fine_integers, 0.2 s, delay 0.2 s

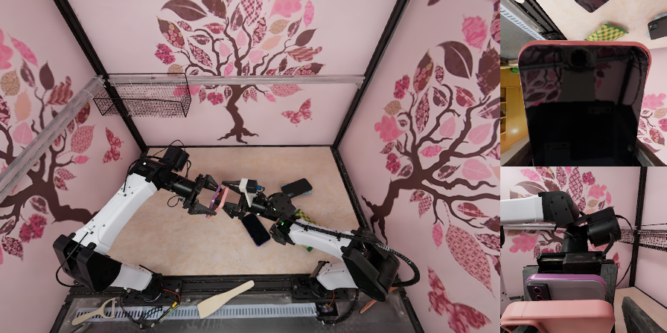R 218 35 327, 25 93 27, 96 -26 1, 65. L 205 57 296, -20 -85 -48, 97 -25 5, 74. Camera -130 -45 877, 64 -2 -77, -2 -100 0
21775,3520,32728,-11633,-9028,-15524,6474,20493,5687,29591,17999,13530,-10243,7415

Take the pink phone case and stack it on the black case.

21562,3602,32766,-11548,-9060,-15527,2476,20862,5761,29430,18016,13594,-10218,3349
